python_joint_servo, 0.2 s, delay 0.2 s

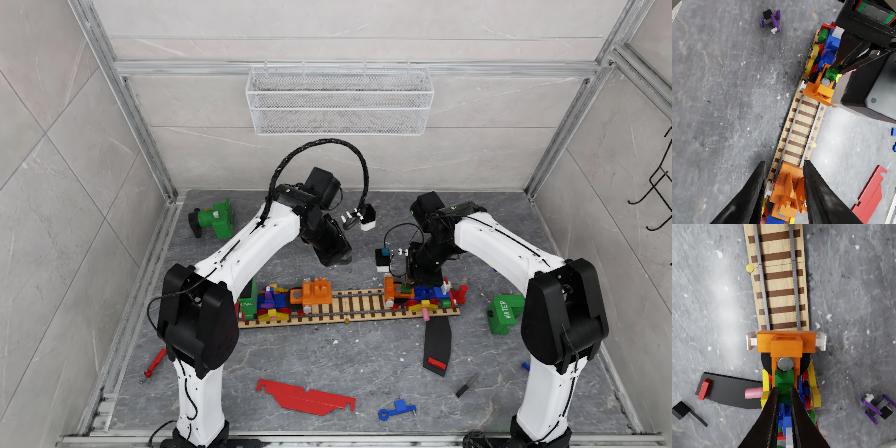R joints 23 111 89 -62 -15 -66, 345 -117 114, 0 27 -96, 100 -3 -1, 12. L joints -28 111 102 -59 18 34, 377 42 185, 16 -45 -88, -92 -39 2, 36. Camera -120 65 888, 64 -1 -77, 0 -100 1
right.servo_j([0.396, 1.934, 1.555, -1.088, -0.255, -1.144])
right.gripper.move(0.012)
left.servo_j([-0.496, 1.937, 1.778, -1.028, 0.312, 0.602])
left.gripper.move(0.036)

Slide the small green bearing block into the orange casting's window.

right.servo_j([0.400, 1.904, 1.581, -1.134, -0.224, -1.123])
right.gripper.move(0.000)
left.gripper.move(0.035)
